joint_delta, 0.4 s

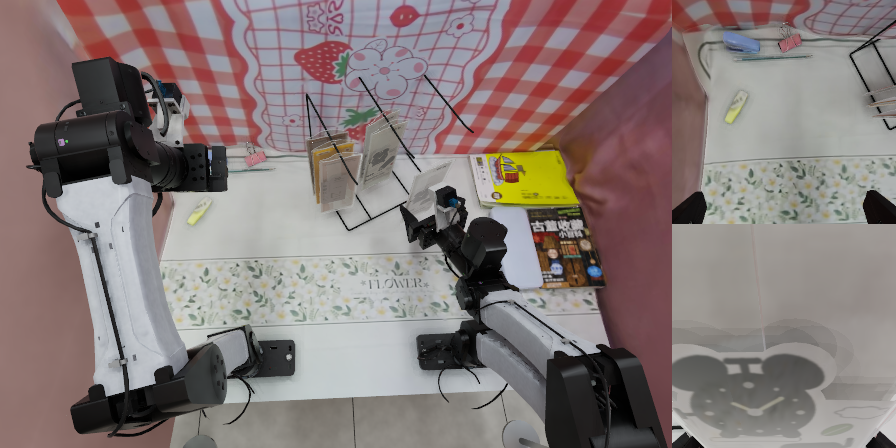R joints 6 59 6 38 -16 -8, 300 -151 131, 89 38 -27, 40 -91 5, 84. L joints 12 77 98 -85 7 11, 275 268 314, 45 -2 -89, -2 -100 1, 95. Camera -30 55 799, 39 -3 -92, -4 -100 1

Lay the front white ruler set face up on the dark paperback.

R339463655062396397494
